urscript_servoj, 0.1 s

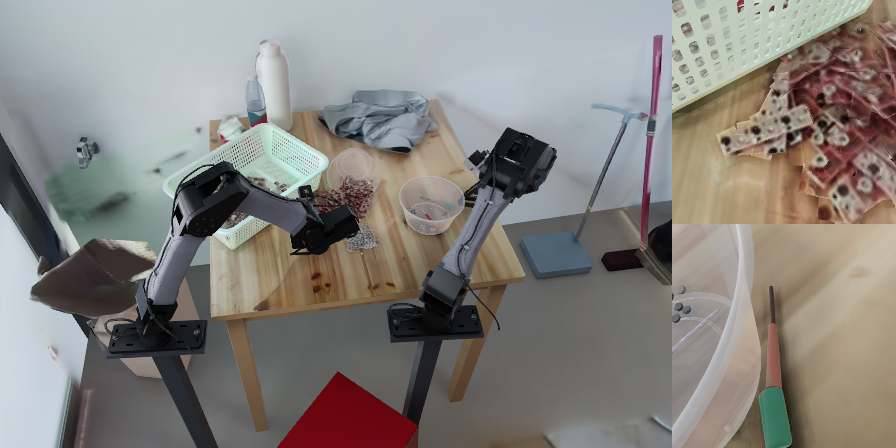R joints -41 135 99 -76 -48 -100, 363 -457 40, 31 74 -60, 79 -55 -26, 31. L joints -68 121 75 -28 -52 -70, 284 -29 46, 80 13 -59, 16 -99 0, 11. Camera -654 -44 1064, 68 -4 -73, -6 -100 0
servoj([-0.7167, 2.3611, 1.7255, -1.3276, -0.8451, -1.7456]) # right
rq_move(170) # right
servoj([-1.1858, 2.1057, 1.3164, -0.4842, -0.9022, -1.2190]) # left
rq_move(226) # left

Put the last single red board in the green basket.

servoj([-1.1893, 2.1159, 1.3178, -0.4806, -0.9136, -1.2146]) # left
rq_move(255) # left
